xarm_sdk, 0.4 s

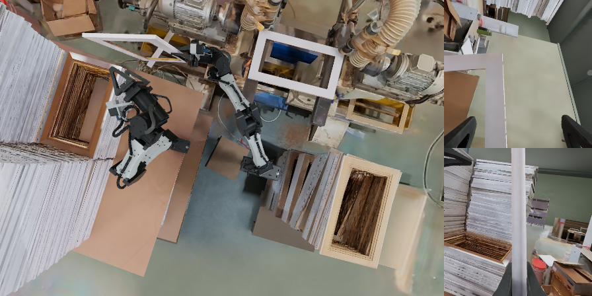R 339 267 386, -27 90 34, 96 22 20, 12. L 165 352 574, 56 82 12, -26 4 96, 93. Camera 5 10 1349, 3 -2 -100, 28 -96 3
right.set_servo_cartesian([338.9, 267.3, 385.8, 29.8, -66.8, -105.1])
right.set_gripper_position(106)
left.set_servo_cartesian([165.5, 352.3, 574.0, 82.9, 13.6, 143.8])
left.set_gripper_position(843)

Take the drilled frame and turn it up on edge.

right.set_servo_cartesian([329.9, 259.3, 415.5, 33.9, -62.0, -109.7])
right.set_gripper_position(0)
left.set_servo_cartesian([192.0, 334.5, 577.5, 79.9, 13.7, 137.0])
left.set_gripper_position(850)
